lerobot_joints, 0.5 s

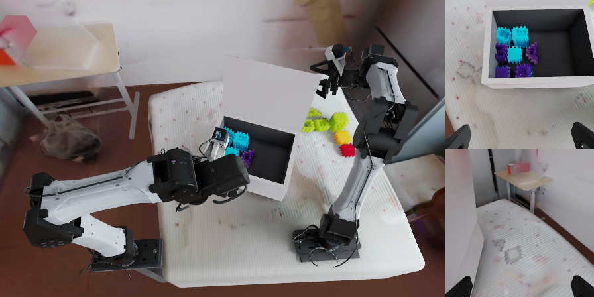R joints -21 123 112 -62 -74 -69, 481 -316 239, 42 87 -26, 90 -44 -4, 94. L joints -81 82 85 -70 -34 -51, 141 19 256, 60 -23 -76, -39 -92 -2, 94. Camera -172 22 865, 53 -3 -85, -7 -100 -1
{"right_j1.pos": -20.8, "right_j2.pos": 122.6, "right_j3.pos": 112.2, "right_j4.pos": -61.6, "right_j5.pos": -73.9, "right_j6.pos": -69.2, "right_grip.pos": 99, "left_j1.pos": -81.3, "left_j2.pos": 82.1, "left_j3.pos": 84.9, "left_j4.pos": -69.9, "left_j5.pos": -33.8, "left_j6.pos": -51.2, "left_grip.pos": 99}

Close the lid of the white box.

{"right_j1.pos": -20.0, "right_j2.pos": 98.3, "right_j3.pos": 88.3, "right_j4.pos": -60.6, "right_j5.pos": -69.5, "right_j6.pos": -68.6, "right_grip.pos": 100, "left_j1.pos": -81.3, "left_j2.pos": 82.1, "left_j3.pos": 84.9, "left_j4.pos": -69.9, "left_j5.pos": -33.8, "left_j6.pos": -51.2, "left_grip.pos": 100}
